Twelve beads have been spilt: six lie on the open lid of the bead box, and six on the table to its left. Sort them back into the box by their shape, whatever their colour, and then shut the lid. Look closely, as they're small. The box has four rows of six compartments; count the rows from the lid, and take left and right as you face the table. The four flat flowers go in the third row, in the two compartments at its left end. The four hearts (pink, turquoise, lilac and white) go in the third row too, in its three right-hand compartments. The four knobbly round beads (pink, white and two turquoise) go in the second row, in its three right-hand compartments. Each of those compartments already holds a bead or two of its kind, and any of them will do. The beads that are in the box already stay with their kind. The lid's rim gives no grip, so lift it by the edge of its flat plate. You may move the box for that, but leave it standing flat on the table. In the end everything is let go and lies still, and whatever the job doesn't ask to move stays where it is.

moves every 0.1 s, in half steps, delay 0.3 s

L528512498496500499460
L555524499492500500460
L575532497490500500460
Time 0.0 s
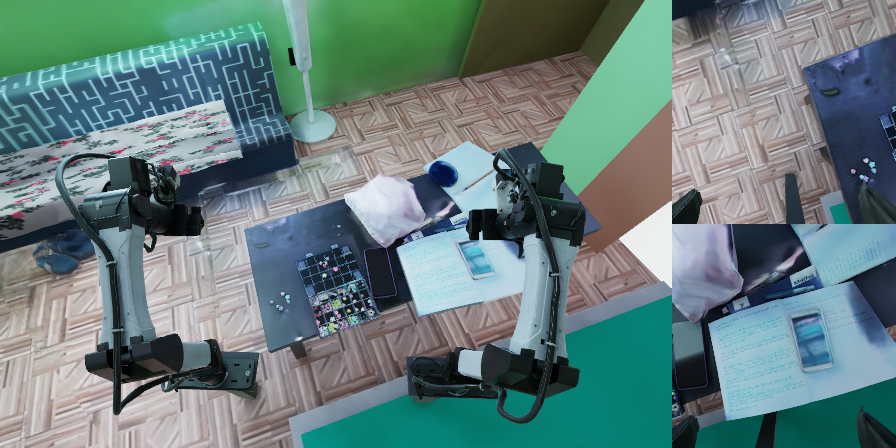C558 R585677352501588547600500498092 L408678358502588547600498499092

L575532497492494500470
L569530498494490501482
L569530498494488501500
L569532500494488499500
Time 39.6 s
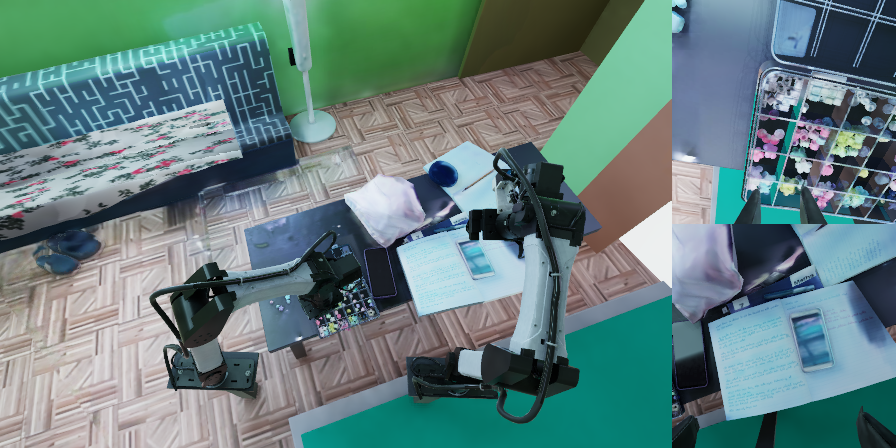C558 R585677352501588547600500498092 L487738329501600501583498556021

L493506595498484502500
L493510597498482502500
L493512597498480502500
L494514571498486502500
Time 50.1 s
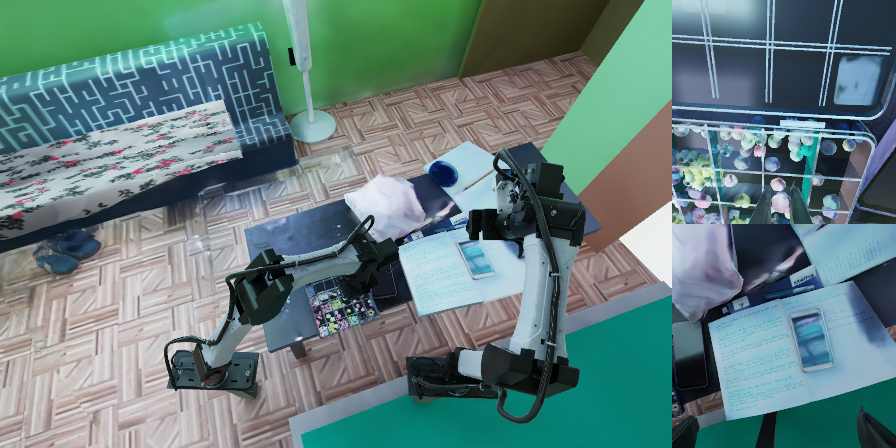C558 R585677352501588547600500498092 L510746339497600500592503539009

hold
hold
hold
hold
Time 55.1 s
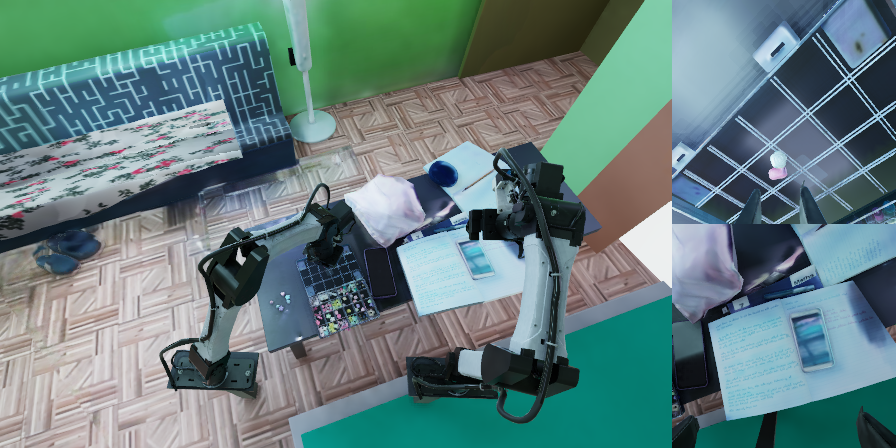C558 R585677352501588547600500498092 L488747363502600501591499459021

L500504500
L498512498498500502500
L498512498
L498516498
L500516500496500501500
L500514498
L500516498
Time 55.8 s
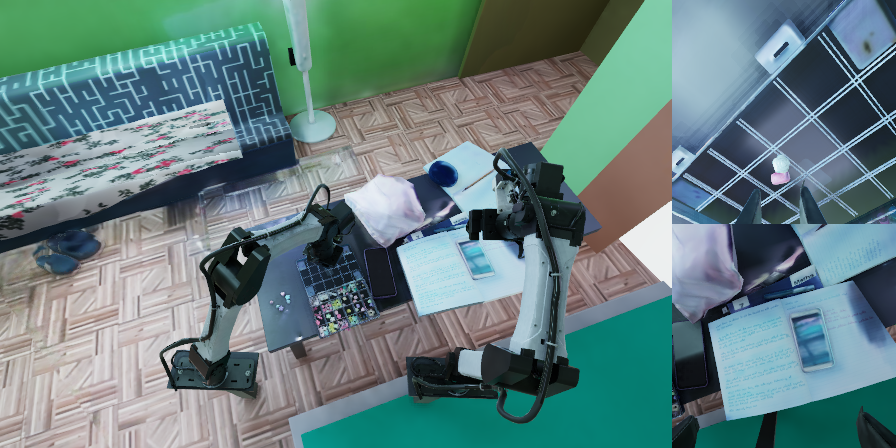C558 R586677352501588547600500498092 L488748363500600500591500459021

L502514500498500500500
L502510500
L500508498
hold
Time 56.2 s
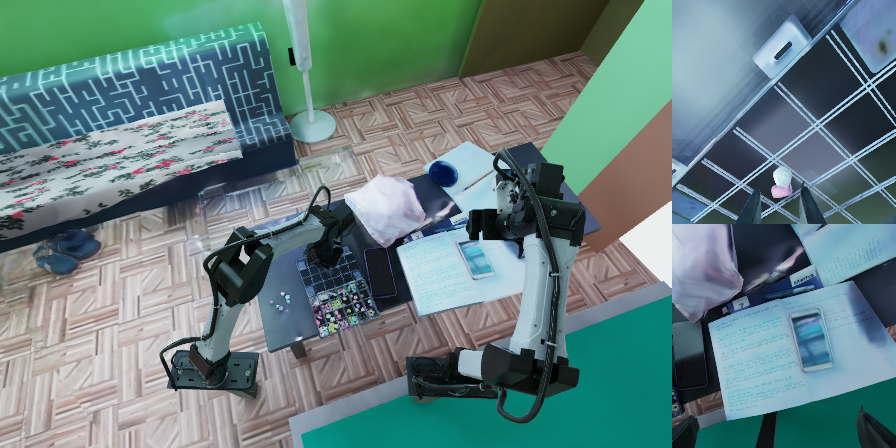C558 R586677352501588547600500498092 L487751363499600499591500459021

L502504500
hold
L502504500
L502504500
L502504500
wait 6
L500504498498500500485
L500502498498500500485
L494502501501500504494
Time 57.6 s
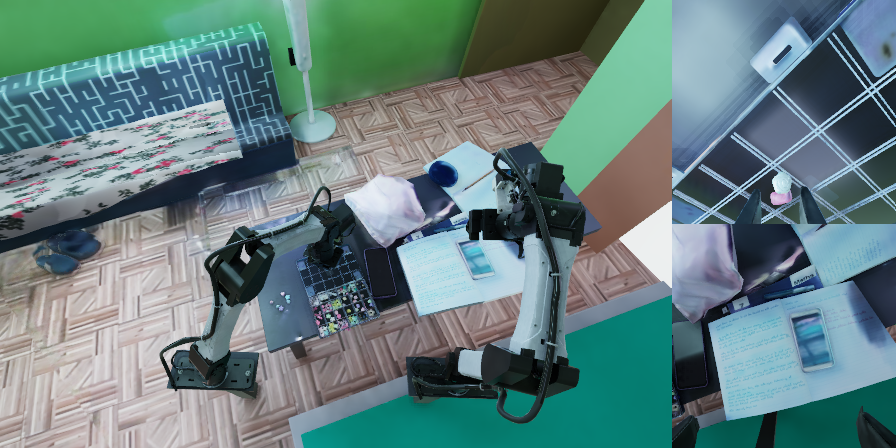C558 R586677352501588547600500498092 L487751363499600499591500458021

L494502501
L494502501
L494502501
L499470506507500496490
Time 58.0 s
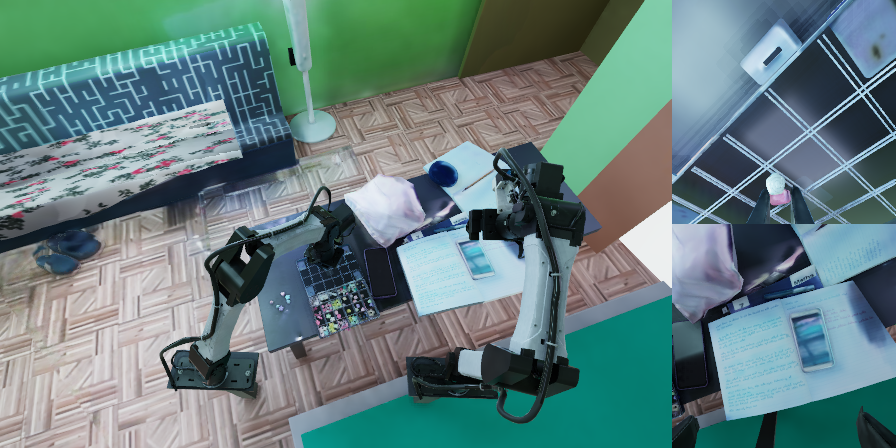C558 R586677352501588547600500498092 L488751363501600498591499459011

L504440511514500491490
L513424503513500491490
L521408494511500492490
L548402476512500487490
L575402466515500483490
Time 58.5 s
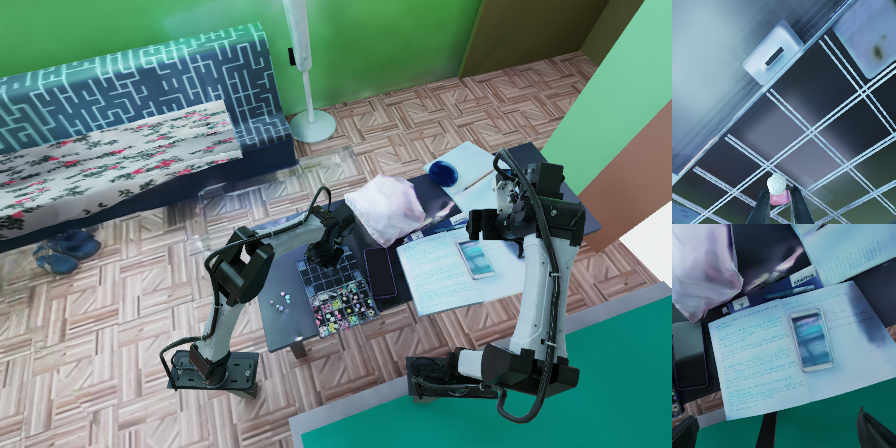C558 R586677352501588547600500498092 L488751363500600499591500458010

L586408452513500483490
L587418444511498483490
L585426444511494483490
L580434443509494484490
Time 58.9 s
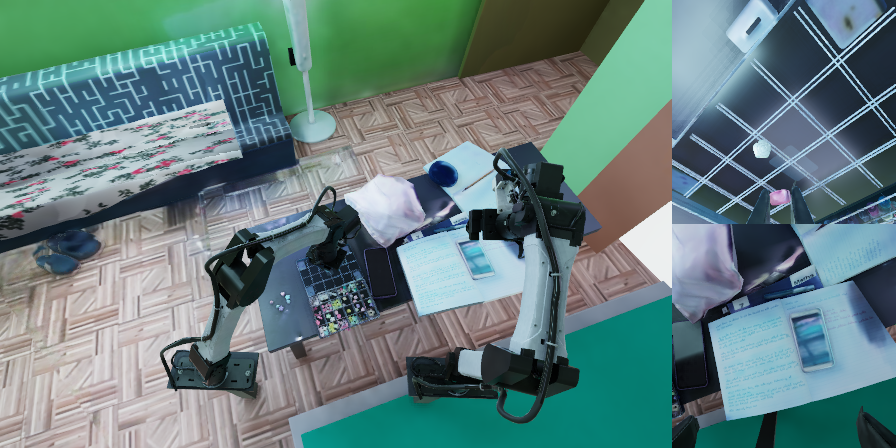C558 R586677352501588547600500498092 L490747359496600498590503457010

L582440441507494484490
L581450439505494487490
L562458455504492489490
L554472456502492491490
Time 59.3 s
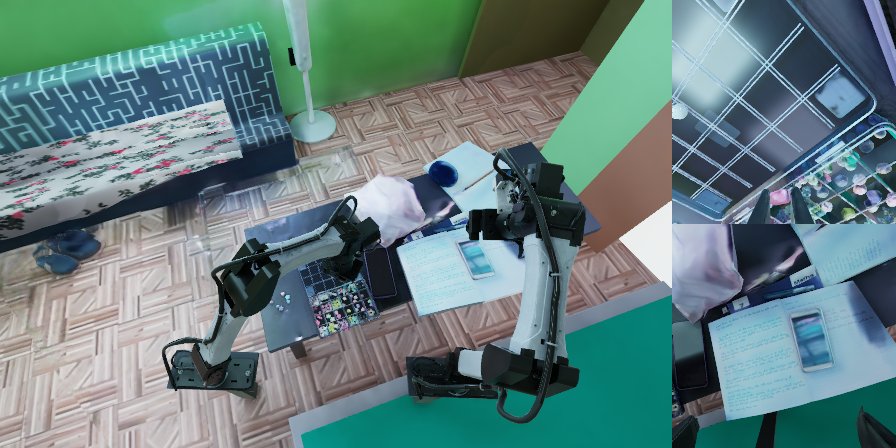C558 R586677352501588547600500498092 L502742348498600501590503456010

L552476457500494492490
L556476456500496492490
L556476454500496492490
L549478459500496490490
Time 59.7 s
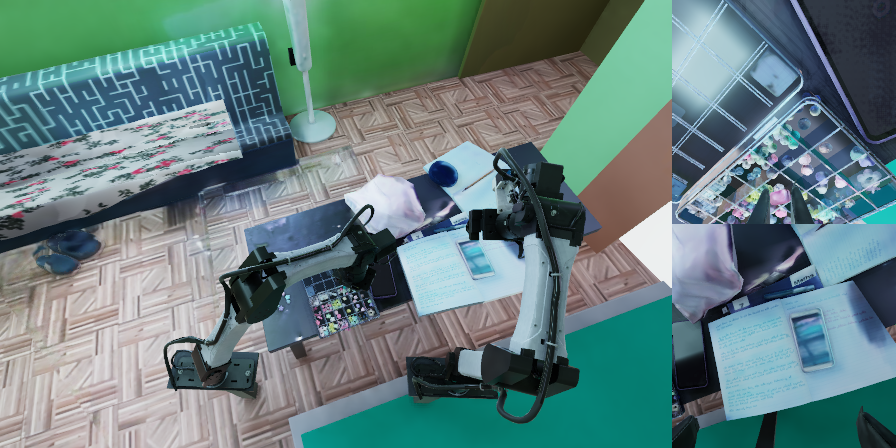C558 R586677352501588547600500498092 L508741342498600501590503457010

L544478465500496490490
L539480470500496490490
L537480472498496490490
L530476478498498490490
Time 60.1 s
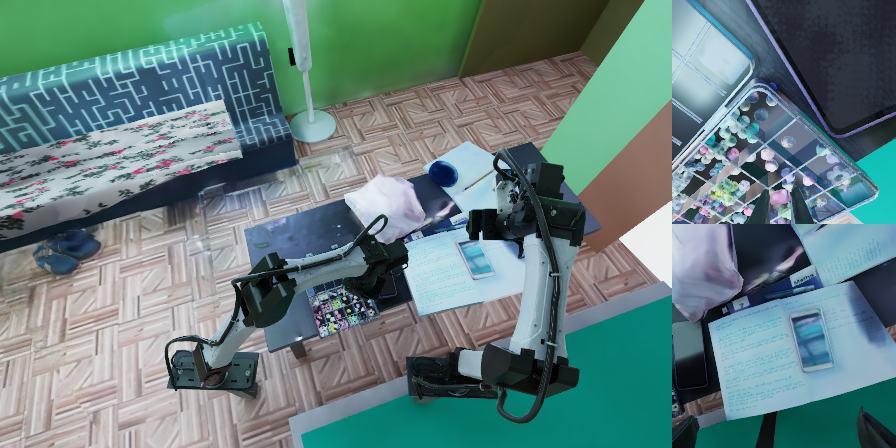C558 R586677352501588547600500498092 L514743337496600501590504457010

L527476480498498490490
L525478481498498490490
L525480481500498490490
L525482483500500488490
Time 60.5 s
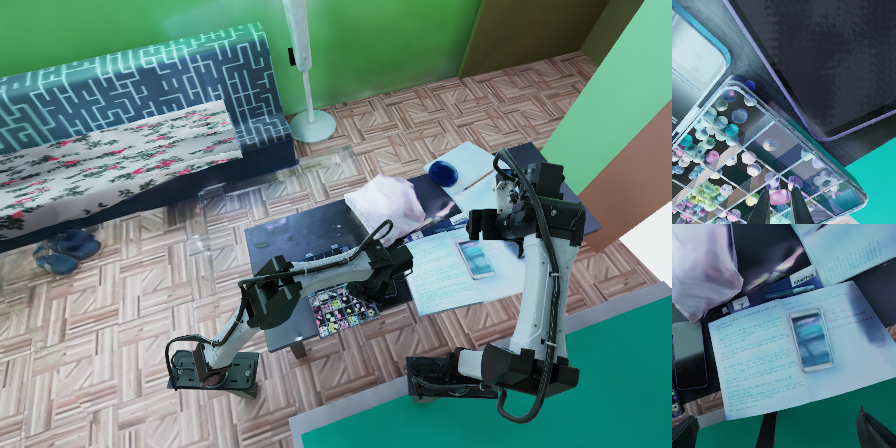C558 R586677352501588547600500498092 L516745335495600500591505458010

L523484481500500490490
L521488481498500490490
L516486480498500492490
L514486479496500493490
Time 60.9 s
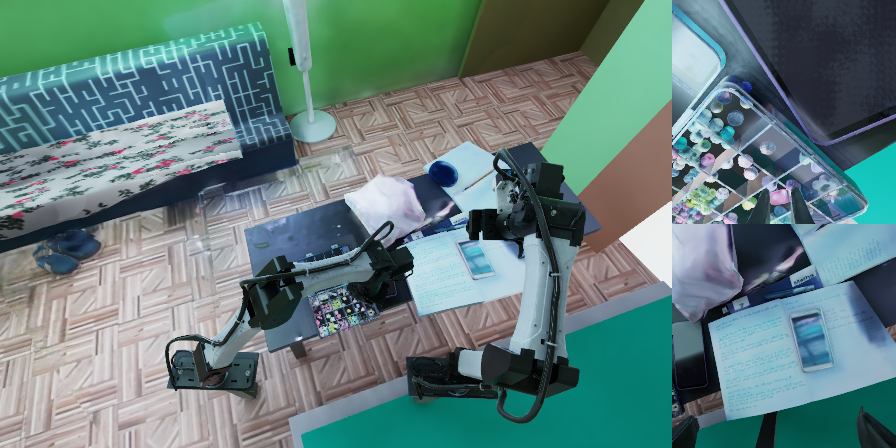C558 R586677352501588547600500498092 L517746335496600501591504459010

L514484479496500493490
L514484479496500493490
L514484479496500493490
L514482479496500493490
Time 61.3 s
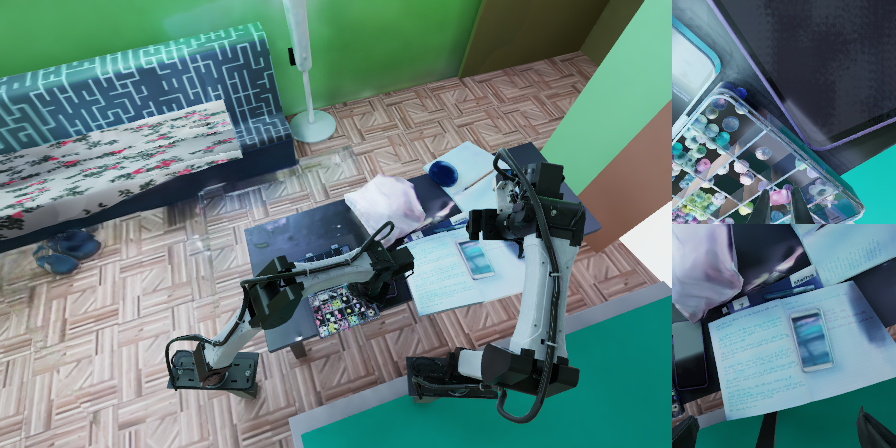C558 R586677352501588547600500498092 L517746335496600501591504459010

L511484482498500492490
L508484488499500494490
L503482493
L504478499
L504478499
L504480501
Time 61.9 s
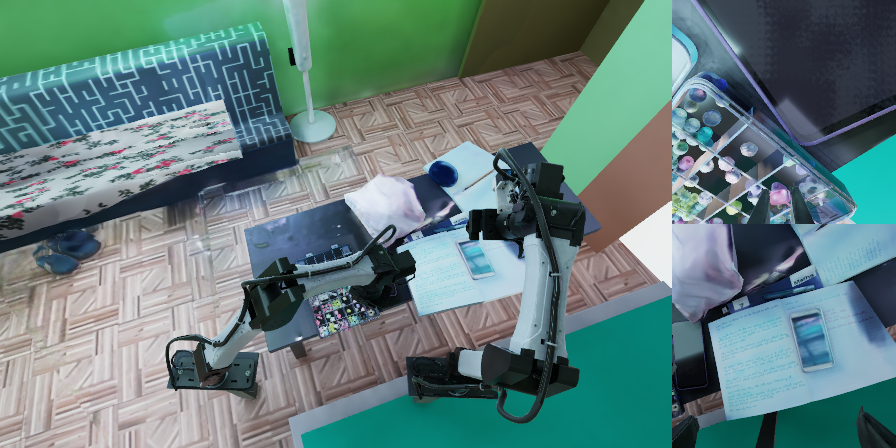C558 R586677352501588547600500498092 L518747333497600500591503458010

L502484502
L502492502
hold
hold
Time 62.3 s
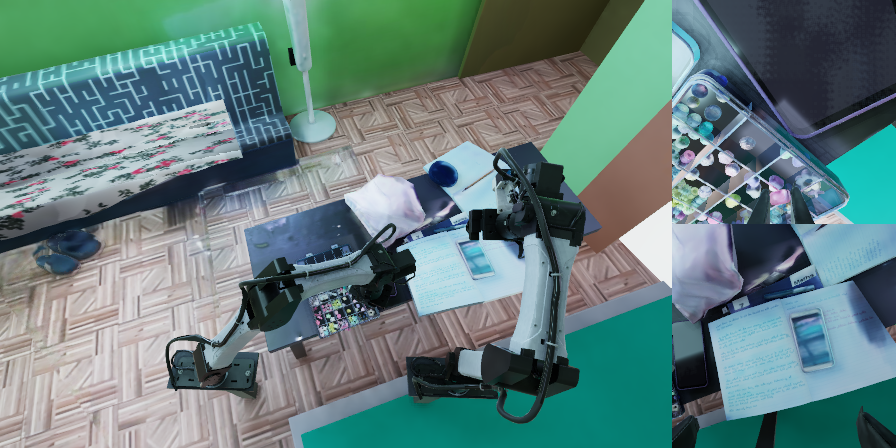C558 R586677352501588547600500498092 L519745333499600500591501459010

hold
L502500502500500500514
L500500502500500500510
L502500502500500500507
hold
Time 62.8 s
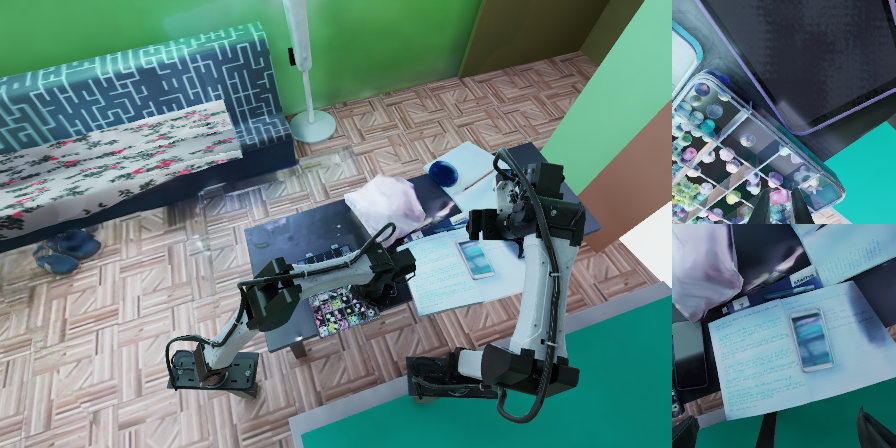C558 R586677352501588547600500498092 L519745333499600500591501459011

hold
hold
L513476505504500491500
L520452510507500484500
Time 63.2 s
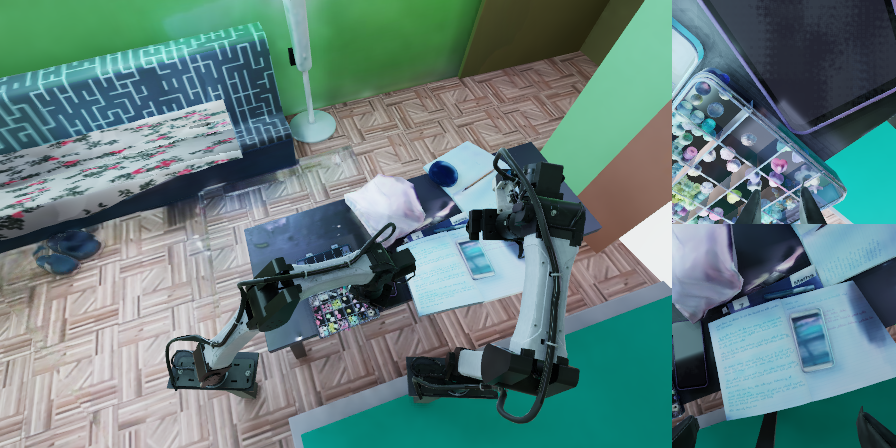C558 R586677352501588547600500498092 L519745333499600500591501459021

L511436514505500487500
L502426520504500489500
L479436537503500493500
L460454555
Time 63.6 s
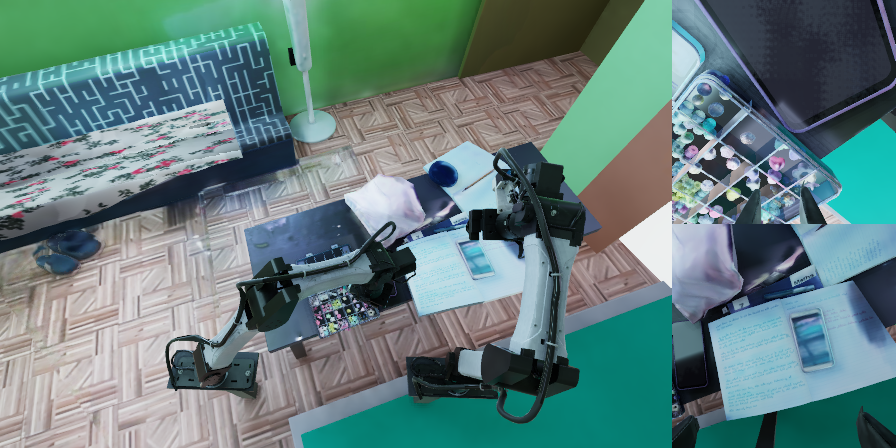C558 R586677352501588547600500498092 L520742333501600501591499459021

L450466565
L441478571
L436490566
L429500563499504504500
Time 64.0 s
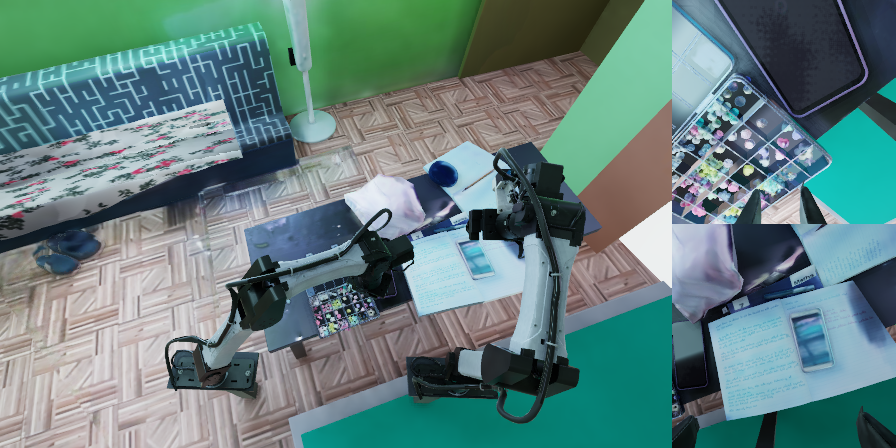C558 R586677352501588547600500498092 L518733337505600502591496459021

L425510564497504507500
L423518565497506507500
L431520553497506505500
L435522552499506504500
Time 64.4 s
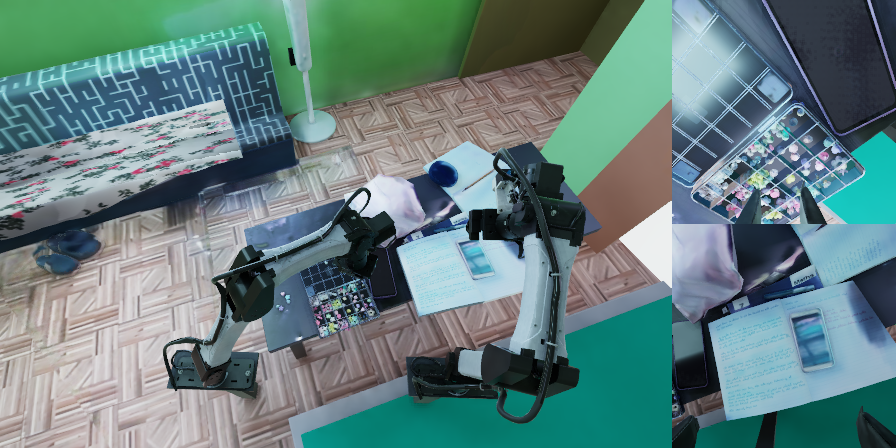C558 R586677352501588547600500498092 L508730350506600504592496461021

L439526551498506502500
L440532547498506502500
L443536542
L453536532497504505500
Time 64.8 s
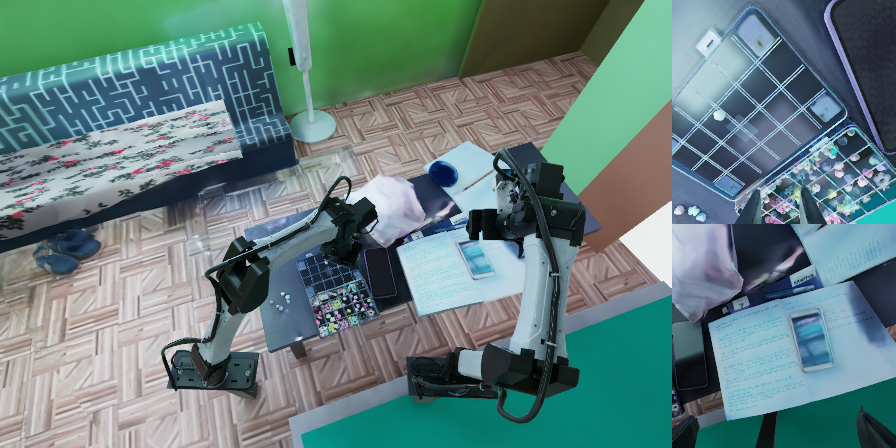C558 R586677352501588547600500498092 L499732359504600503592497460021

L460536524497504505500
L469542517497504505500
L470548512495502505500
L471548508495502507500
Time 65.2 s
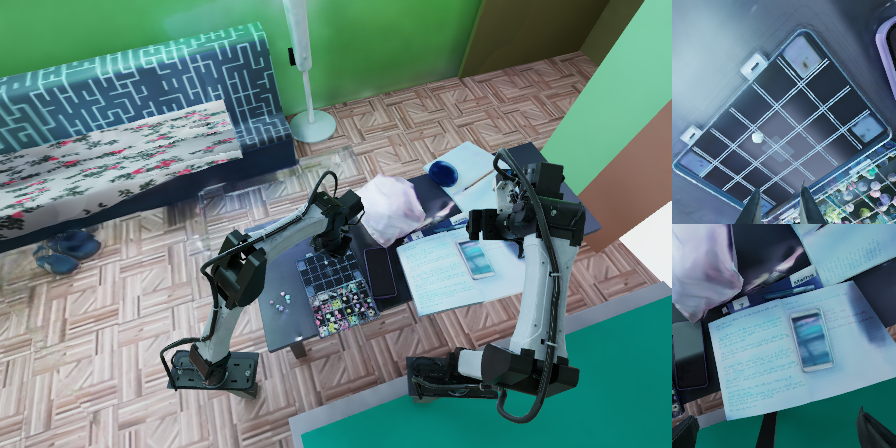C558 R586677352501588547600500498092 L493736365504600503591498460021

L473550506495502507500
L474546501493502507500
L475544499493500507500
L476546501493500507500
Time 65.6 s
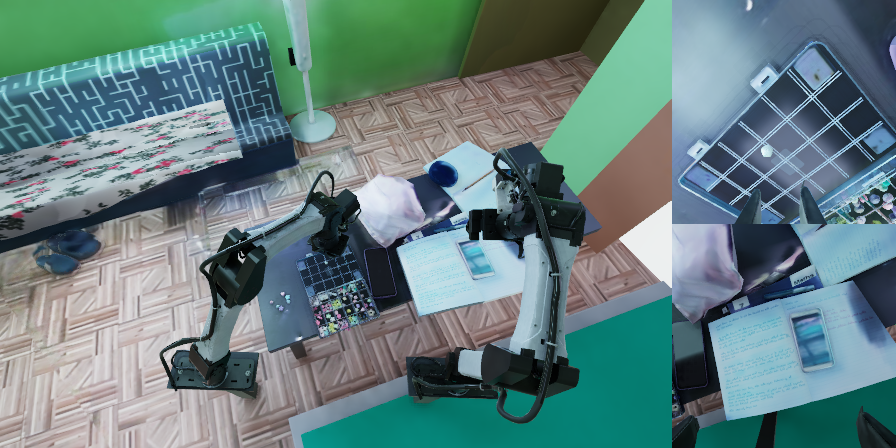C558 R586677352501588547600500498092 L492738367505600504591497459021

L476548501493500507500
L476550501493500507500
L476550501494498509500
L475552499492498510500
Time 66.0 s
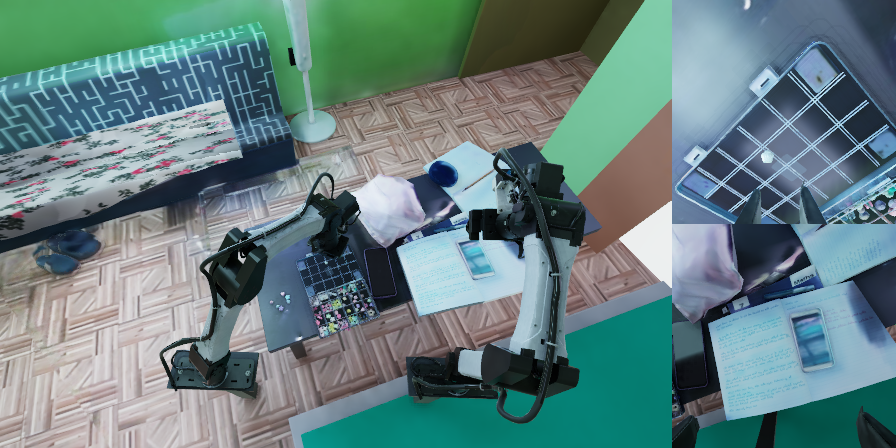C558 R586677352501588547600500498092 L492740367505600504591497458021

L475550499492498510500
L475550497492498510500
L475548497491498508500
L475546497492498510500
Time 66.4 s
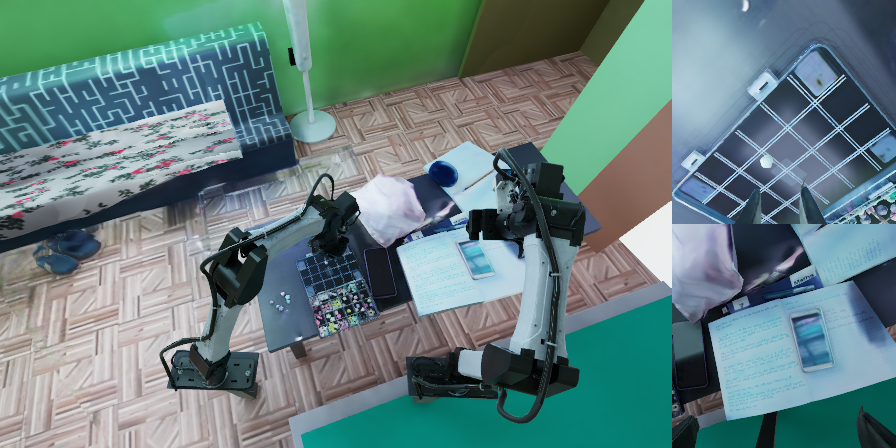C558 R586677352501588547600500498092 L493741367505600505591497458021

L475544497492498510500
L475544499491498508500
L479538498493500507500
L485522499497500505500
